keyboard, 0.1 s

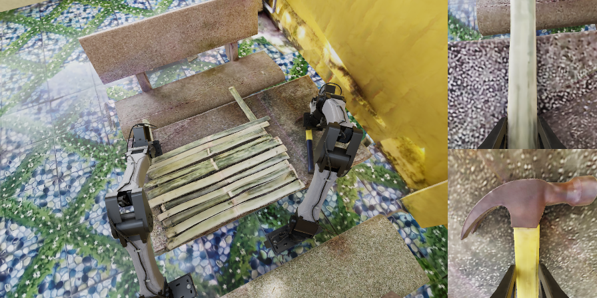R 398 894 558, 5 99 15, 99 -3 -14, 25. L -324 908 455, -17 84 51, 94 0 33, 33. Camera 927, 0 89 45, 100 0 0

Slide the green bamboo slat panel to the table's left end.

R> f2 x25 L> a5 s1 x33
